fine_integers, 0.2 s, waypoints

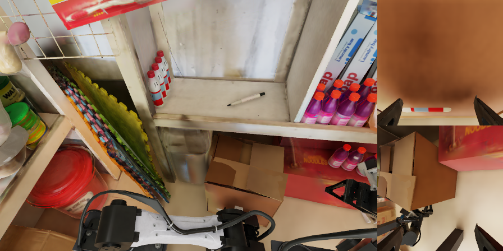R 236 -340 379, 42 51 -75, -1 -82 -57, 89. L 222 -54 138, 95 -11 -29, -11 -99 -1, 91. Camera -85 1 1038, 63 19 -75, 18 -98 -10
23568,-33970,37930,-24905,1829,-5385,8918,22158,-5400,13761,24659,-1478,18362,9102

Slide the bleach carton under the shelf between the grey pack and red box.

23567,-33977,37915,-24914,1829,-5371,9006,25194,-5152,13874,25071,-342,18834,9148
